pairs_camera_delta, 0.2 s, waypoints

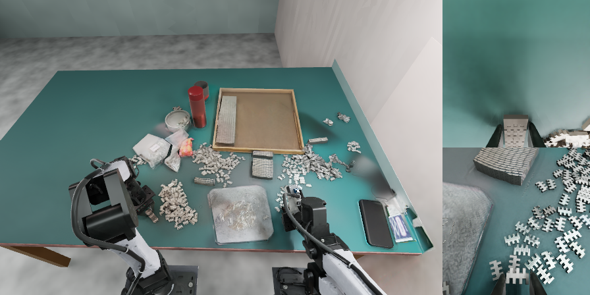R 234 214 805, -15 -17 97, 97 -23 11, 19. L -268 238 837, 18 69 70, 68 -60 42, 20. Camera 809, -3 -62 -78

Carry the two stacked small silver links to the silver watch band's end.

R: position x=-3 y=-2 z=-1 rotation rx=+0.4 ry=-1.3 rz=+0.2 grip=-5 | L: position x=-2 y=+2 z=-1 rotation rx=-0.5 ry=-0.7 rz=+0.6 grip=-5
